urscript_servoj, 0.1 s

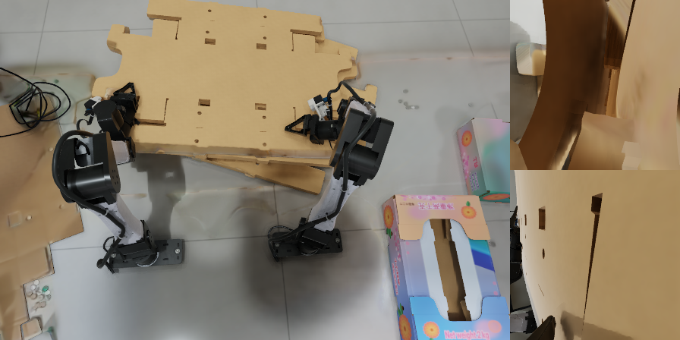R joints -24 114 66 -57 -59 -24, 329 -218 78, 24 83 -50, 0 -51 -86, 62. L joints 10 105 38 52 15 -85, 470 265 120, 97 -9 -24, 24 -5 97, 42. Camera -146 -32 1007, 36 -6 -93, -7 -100 4
servoj([-0.4255, 1.9812, 1.1584, -1.0019, -1.0278, -0.4166]) # right
rq_move(82) # right
servoj([0.1675, 1.8378, 0.6635, 0.9103, 0.2599, -1.4779]) # left
rq_move(139) # left

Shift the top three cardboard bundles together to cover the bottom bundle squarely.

servoj([-0.4241, 1.9907, 1.1669, -0.9945, -1.0375, -0.4187]) # right
rq_move(109) # right
servoj([0.1520, 1.9754, 0.6521, 0.9470, 0.2538, -1.5168]) # left
rq_move(170) # left
